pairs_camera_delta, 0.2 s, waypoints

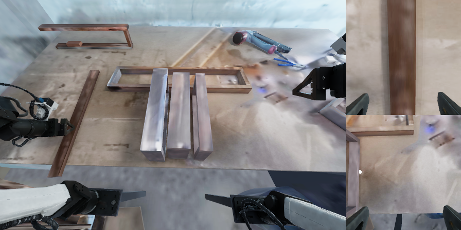R 369 -59 316, 2 5 100, 100 4 -3, 94. L -482 58 535, -2 12 99, 100 -6 3, 86. Camera 550, -1 -51 -86

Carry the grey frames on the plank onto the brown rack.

L: position x=+1 y=+6 z=+9 rotation rx=+0.2 ry=+1.0 rz=-0.1 grip=-1
